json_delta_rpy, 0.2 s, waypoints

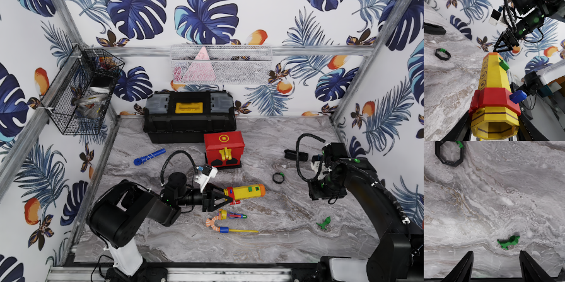R 254 -318 135, 19 -6 -98, 8 -99 8, 55. L 237 7 146, 6 -99 -9, -75 -11 65, 48. Camera -122 54 900, 63 1 -78, 1 -100 0

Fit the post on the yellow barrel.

{"right": {"position": {"x": -24.9, "y": -26.9, "z": -25.7}, "rotation": {"roll": 3.4, "pitch": 8.1, "yaw": -21.8}}, "left": {"position": {"x": 0.2, "y": -5.2, "z": -10.1}, "rotation": {"roll": 0.4, "pitch": 8.5, "yaw": -0.5}, "grip": 0.41}}
